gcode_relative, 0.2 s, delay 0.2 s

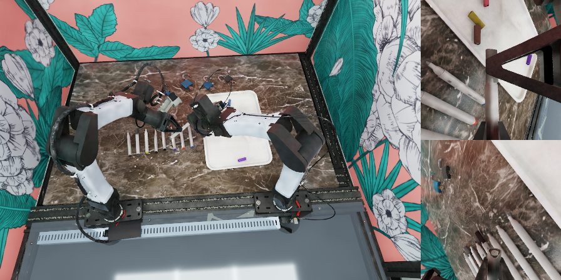R 317 9 87, 52 45 -72, -53 -49 -69, 11. L 284 63 89, -12 -77 -62, -52 -49 70, 11. Camera -193 -45 888, 47 -1 -88, -6 -100 -2

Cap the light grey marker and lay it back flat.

T1 G91 G1 X-0.7 Y0.2 Z0.4 A0.3 B-0.1 C0.2 S0.0
T2 G91 G1 X0.2 Y-0.5 Z0.1 A-0.2 B0.0 C0.0 S0.0
